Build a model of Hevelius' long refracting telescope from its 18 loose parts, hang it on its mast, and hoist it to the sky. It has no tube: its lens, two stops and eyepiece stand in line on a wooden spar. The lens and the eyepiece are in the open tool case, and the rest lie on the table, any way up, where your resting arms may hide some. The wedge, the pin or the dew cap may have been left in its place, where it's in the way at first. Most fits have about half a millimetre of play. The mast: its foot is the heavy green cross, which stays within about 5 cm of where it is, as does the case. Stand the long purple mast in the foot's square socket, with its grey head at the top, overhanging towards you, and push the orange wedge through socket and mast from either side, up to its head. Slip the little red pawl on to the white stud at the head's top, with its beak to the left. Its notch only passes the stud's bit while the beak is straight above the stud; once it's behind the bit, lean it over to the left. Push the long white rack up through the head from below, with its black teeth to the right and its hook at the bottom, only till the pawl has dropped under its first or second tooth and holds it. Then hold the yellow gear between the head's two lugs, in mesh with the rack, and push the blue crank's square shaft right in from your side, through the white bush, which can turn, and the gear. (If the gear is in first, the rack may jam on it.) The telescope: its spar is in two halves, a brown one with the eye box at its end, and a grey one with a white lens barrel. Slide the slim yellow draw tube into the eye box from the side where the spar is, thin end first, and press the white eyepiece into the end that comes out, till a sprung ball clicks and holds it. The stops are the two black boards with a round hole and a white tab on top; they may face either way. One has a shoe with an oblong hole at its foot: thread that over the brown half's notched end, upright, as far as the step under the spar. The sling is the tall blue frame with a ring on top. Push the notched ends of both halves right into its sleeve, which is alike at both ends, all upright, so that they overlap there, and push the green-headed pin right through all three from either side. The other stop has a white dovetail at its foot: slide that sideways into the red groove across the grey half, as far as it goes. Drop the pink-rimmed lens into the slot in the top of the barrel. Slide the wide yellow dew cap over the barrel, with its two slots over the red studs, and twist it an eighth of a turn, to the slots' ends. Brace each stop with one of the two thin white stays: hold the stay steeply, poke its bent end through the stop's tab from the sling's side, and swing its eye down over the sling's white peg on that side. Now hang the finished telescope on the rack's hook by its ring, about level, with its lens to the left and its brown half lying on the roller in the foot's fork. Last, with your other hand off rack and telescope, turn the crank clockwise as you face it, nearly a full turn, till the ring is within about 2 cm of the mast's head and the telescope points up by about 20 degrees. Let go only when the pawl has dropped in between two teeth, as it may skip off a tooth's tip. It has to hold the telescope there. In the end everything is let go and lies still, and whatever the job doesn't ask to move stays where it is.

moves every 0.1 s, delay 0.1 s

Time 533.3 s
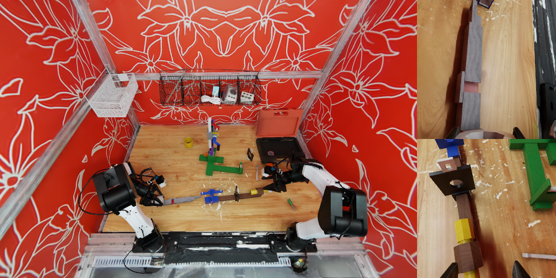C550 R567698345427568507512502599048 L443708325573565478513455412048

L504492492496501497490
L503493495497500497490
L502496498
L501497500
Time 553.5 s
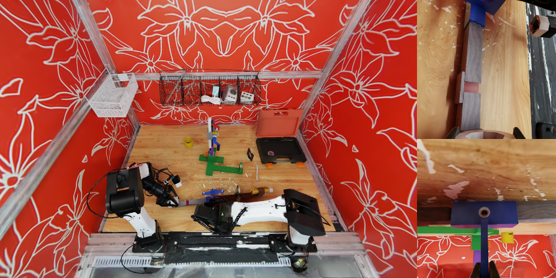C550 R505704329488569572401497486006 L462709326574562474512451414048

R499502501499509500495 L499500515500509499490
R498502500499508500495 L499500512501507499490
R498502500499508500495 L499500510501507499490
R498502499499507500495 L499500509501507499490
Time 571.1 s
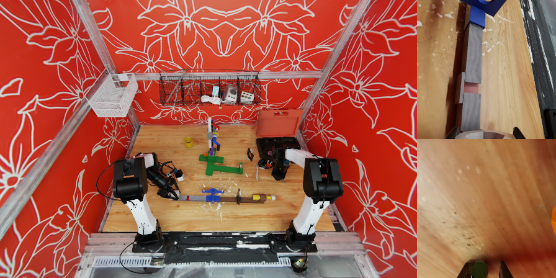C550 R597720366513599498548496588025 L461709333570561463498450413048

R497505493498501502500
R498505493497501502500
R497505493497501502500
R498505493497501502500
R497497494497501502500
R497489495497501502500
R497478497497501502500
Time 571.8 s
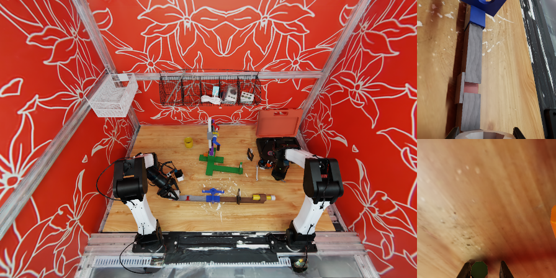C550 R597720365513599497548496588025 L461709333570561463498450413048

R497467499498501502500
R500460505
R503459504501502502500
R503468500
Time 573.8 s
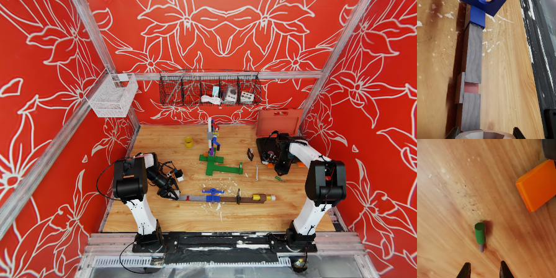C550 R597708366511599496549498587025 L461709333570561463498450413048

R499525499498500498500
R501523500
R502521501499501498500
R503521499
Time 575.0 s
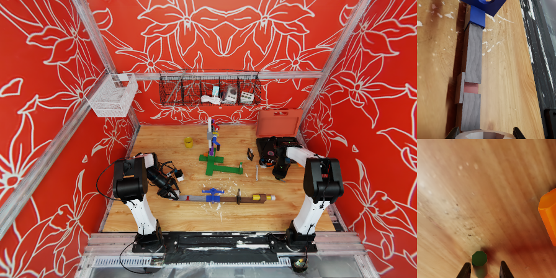C550 R597718366511599496550498587025 L461709333570561463498450413048

R502511497498500498500
R503511496497500498500
R502509496
R501505498
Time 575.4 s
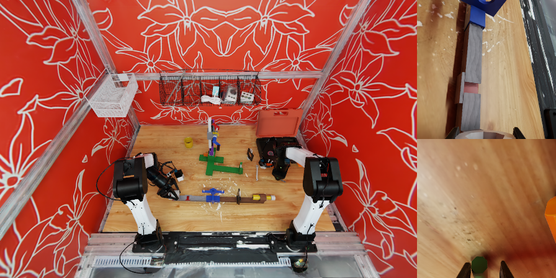C550 R597720365511599494550500587025 L461709333570561463498450413048

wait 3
R498500499
R495498498500498500500
R496498498
R497499498
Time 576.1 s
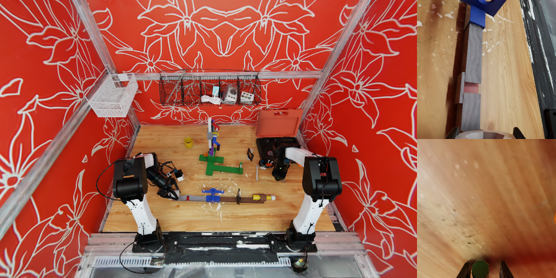C550 R597720365512599494550500587025 L461709333570561463498450413048

R497499498
R497499498
R497499498
R497499498
R497499498
R498499498
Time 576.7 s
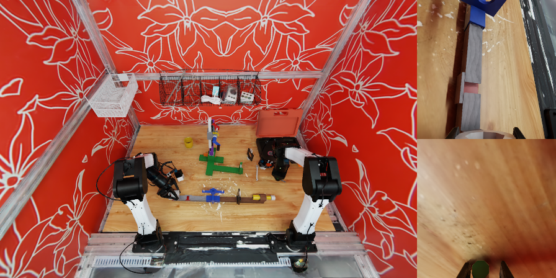C550 R597720365513599494550499587025 L461709333570561463498450413048

R498499498
R498499498
R498499498
R498499498
R498499498
R498499498
R498499499
R499499499
hold
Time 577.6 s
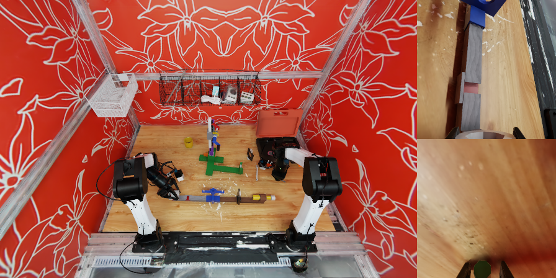C550 R597720364513599494549499587025 L461709333570561463498450413048

hold
hold
R501499501
R501499502
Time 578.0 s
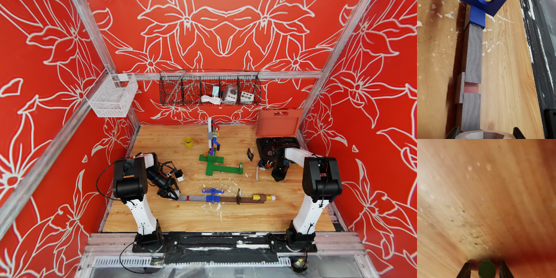C550 R596720364512599493549500587025 L461709333570561463498450413048

R501499502
R501499502501500499475
R501499502501500499475
R501499502501500499489
R501499502501500499489
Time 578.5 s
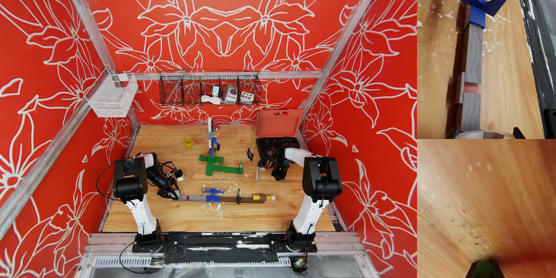C550 R596720364512599493549500587012 L461709333570561463498450413048

R501499502501500499489
R501499502
R501499502
R501499502
R501499502
R500499502
R500499502
R500499502
R500499502
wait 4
R500486501
R499473500
R492459488500495500490
R484451474500491500490
R471456458497483499490
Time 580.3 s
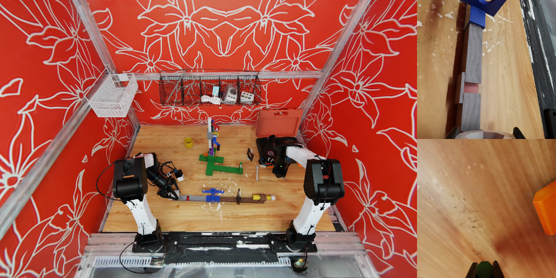C550 R594710364513599499546495589012 L461709333570561463498450413048

R463464449495477499490
R457476444493473498490
R456483445492471496490
R455486449493470496490
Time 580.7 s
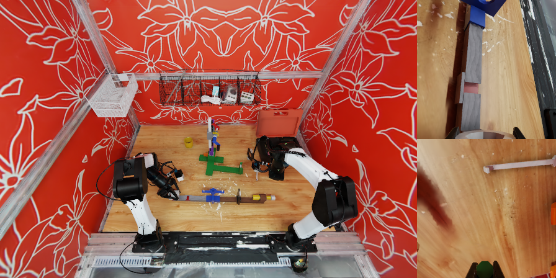C550 R578697351513599505519493598012 L461709333570561463498450413048

R454487453494469495490
R455491455495469495490
R454493457496469494490
R453495461497468494490
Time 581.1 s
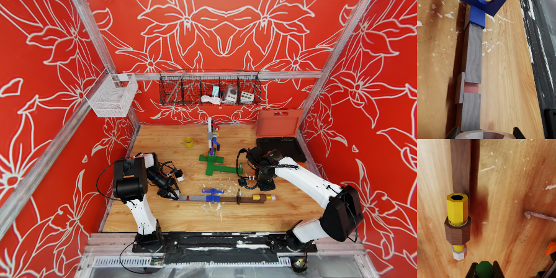C550 R560693336513599508481494598012 L461709333570561463498450413048

R451496464499468495490
R448500469500467495490
R447507471500467494490
R447515474500465493490
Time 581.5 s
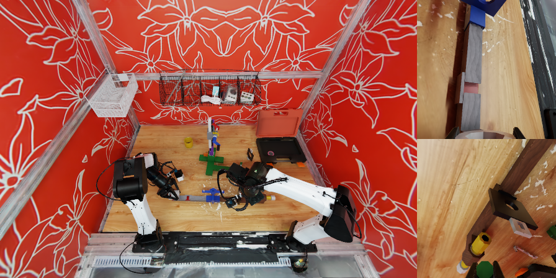C550 R541691324511598515445494583012 L461709333570561463498450413048

R445519476501463494490
R443525480502461495490
R442530482503459496490
R444538487503458497490
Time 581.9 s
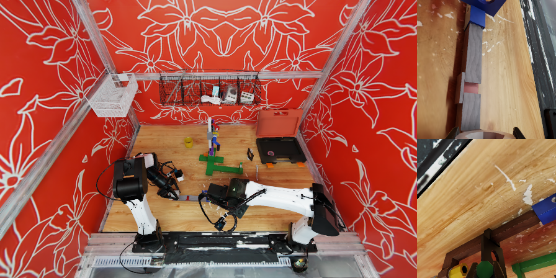C550 R524698314509598520416497555012 L461709333570561463498450413048

R446544490504458497490
R454546501504462498490
R460547510504466499490
R473539520503475499490
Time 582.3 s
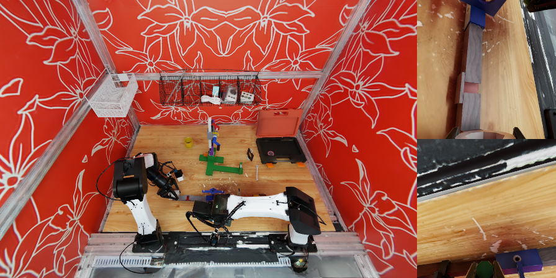C550 R509710310502597525402497518012 L461709333570561463498450413048

R484533525502481498490
R493524522502489497490
R499517515501494497490
R502514507501496497490
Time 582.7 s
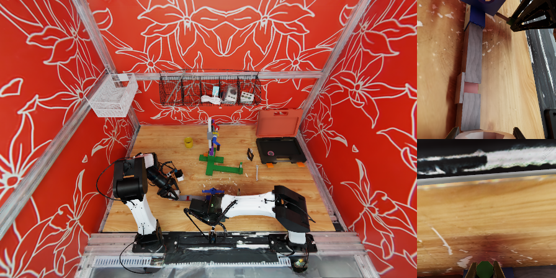C550 R505715315498596526400496504012 L461709333570561463498450413048

R503514506501498497490
R503513506501499497490
R504512506501499497490
R504511506501500497490
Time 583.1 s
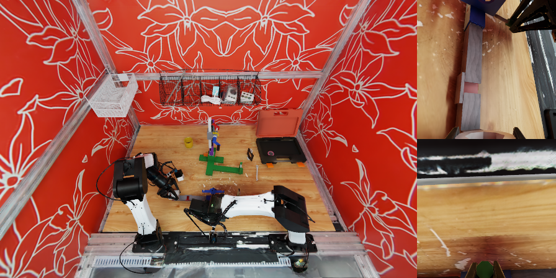C550 R504717315497596526400497502012 L461709333570561463498450413048

R504508506
R503504502
R502501498
R502500497
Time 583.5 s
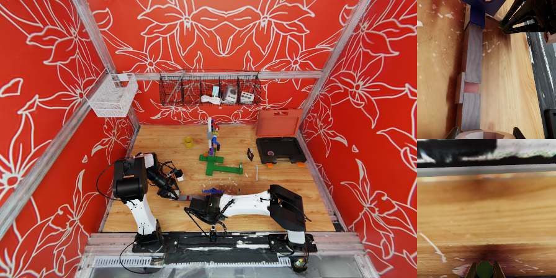C550 R505719317499596528400498503012 L461709333570561463498450413048

R502500497
R502500497
R502500497
R501499497
R501499497
R501499498
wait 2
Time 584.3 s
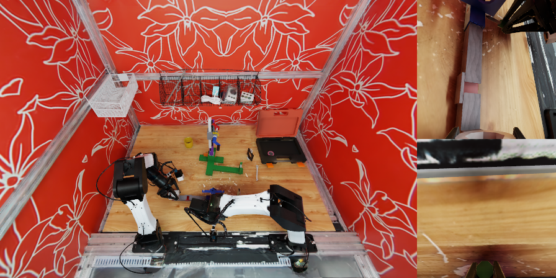C550 R505719317499596528400499503012 L461709333570561463498450413048

hold
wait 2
R498499501
R497499502498500501490
R495499503
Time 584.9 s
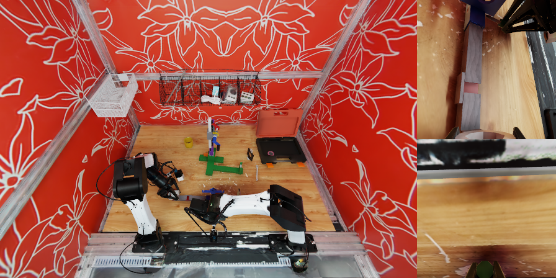C550 R506719317500596527400499502012 L461709333570561463498450413048

R494499503
R494499505
R495500505
R497501504
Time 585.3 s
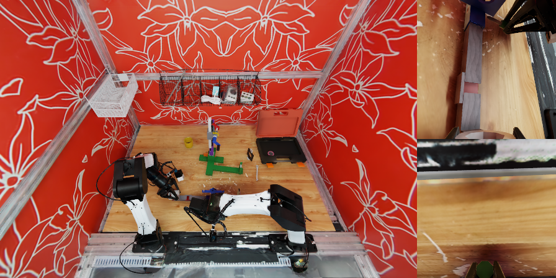C550 R505718317499596526400498503012 L461709333570561463498450413048

R497501504
R497501504
R497501504
R497501503
R498500502
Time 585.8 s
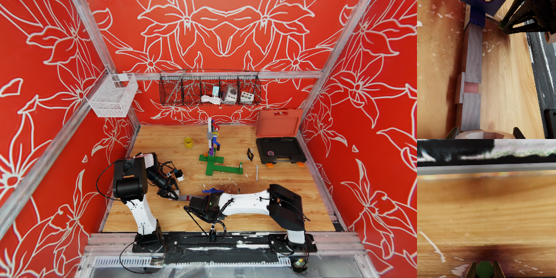C550 R504719317499597526400499502012 L461709333570561463498451413048

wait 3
R500500501
R501501502
R501501504
R501501505
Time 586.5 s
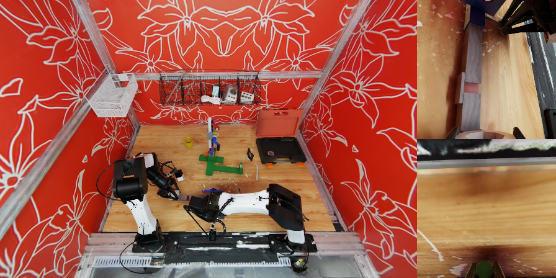C550 R504719318499597526400499502012 L461709333570561463498451413048

R500501506
R500501506
R499501506
R498500507
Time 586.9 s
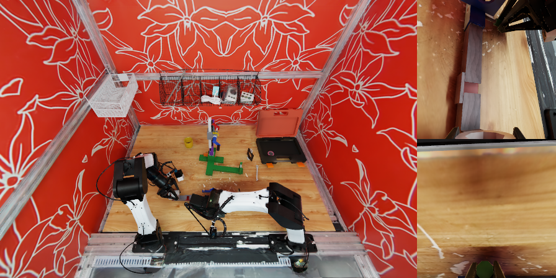C550 R505719320499597525400499502012 L461709333570561463498451413048

R498500506
R499500504
R499500502
hold
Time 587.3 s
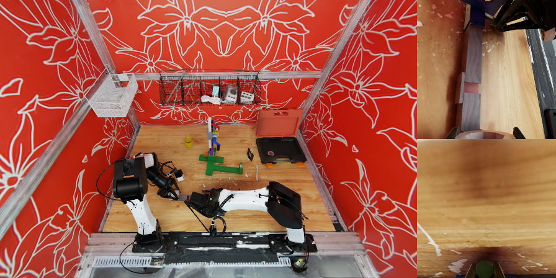C550 R505719321499597525400499502012 L461709333570561463498451413048

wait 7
R500500503500500500508
R501500505
R501501507
R500501508
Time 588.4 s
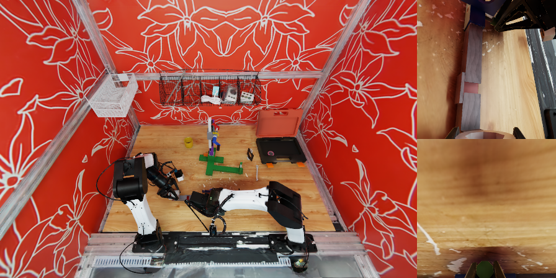C550 R504719322499597525400498502013 L461709333570561463498451413048

R500500508
R500500508501500499500
R500500510
R501500511
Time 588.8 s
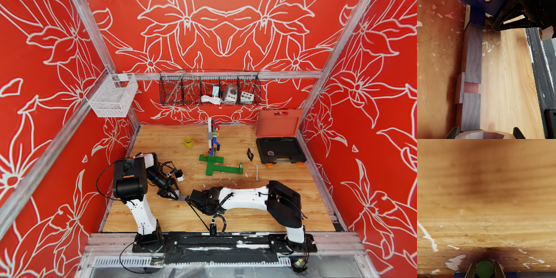C550 R505719323499597525400499501013 L461709333570561464498451413048

R501501512
R501501513
R501501514
R500501516
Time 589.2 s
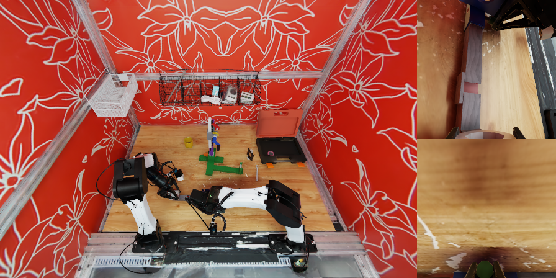C550 R505719323500597525400500500013 L461709333570561464498450413048

R500501515
R500501514
R499501513502502501500
R499501513502503501500
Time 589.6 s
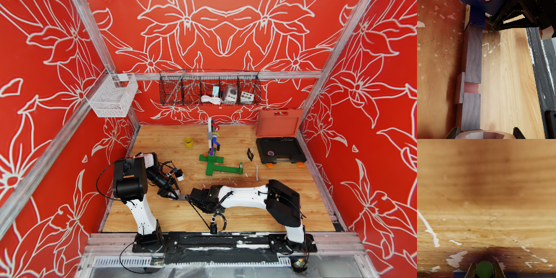C550 R505719324500597524400500500013 L462709334571561464499450413048

R499501513502503501500
R499501513502503501500
R499501512502502501500
R499501511502502501500
R499501511502502501500
R499501511502502501500
R499501511502502501500
R499501511502502501500
R499501511502502501500
R499501511502502501500
R499501511502502501500
R499501511502502501500
R499501511502502502500
R499501509501502501514
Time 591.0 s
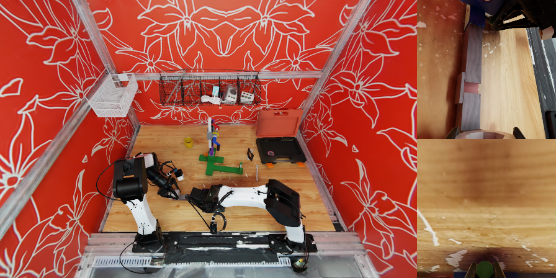C550 R505719324500597524400501500013 L462709334571561465499451413048

R499501506501502501510
R498501504501502502505
R498500498
R501501488
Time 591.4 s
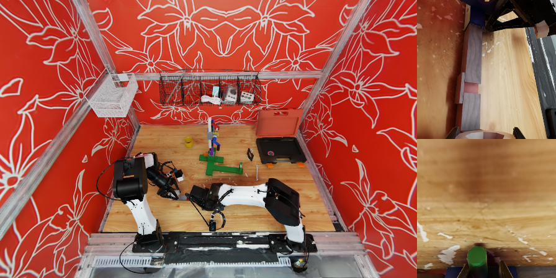C550 R504719327498597526400498502023 L461709333570561464496452412048

R502501482
R503501480
R503501478
R504501478
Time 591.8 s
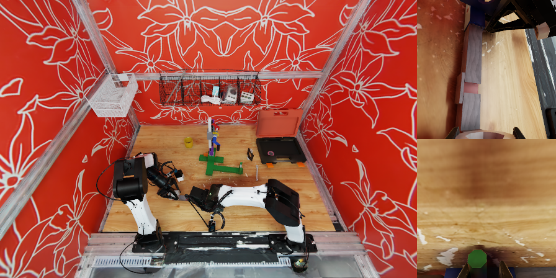C550 R503719325498597526400498502023 L461709333570561464496452412048

R504500482
R504499482
R504498481
R505498480
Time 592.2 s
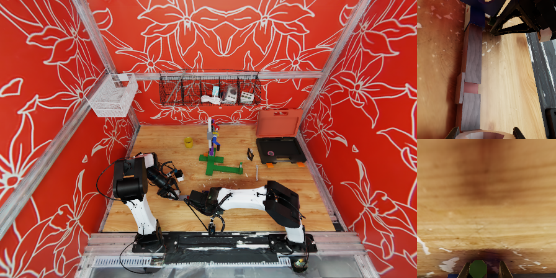C550 R503720323499597526400498502023 L461709333570561463497451413048

R505498482
R505497486
R505497487
R505497487
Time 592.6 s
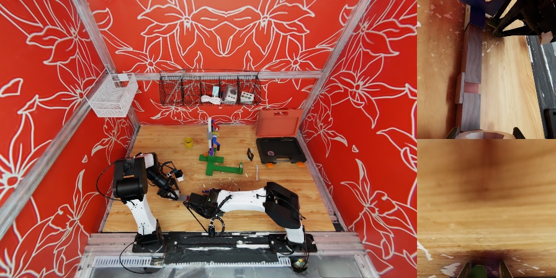C550 R503720321499596527400498502023 L461709333570561463497451413048

R505497487
R505497489
R503497492
R502497496
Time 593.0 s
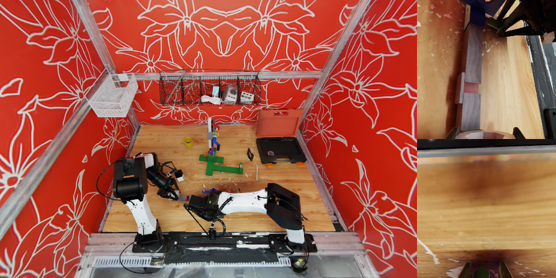C550 R504720319499597526400499502023 L461709333570561463498450413048

R501497498
R500497500
R500498500
hold
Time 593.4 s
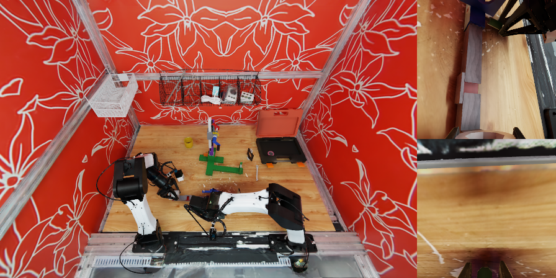C550 R505719318499597525400499502023 L461709333570561463498450413048

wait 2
R500499499
R500499496
R500500495
R501500496
R502501498
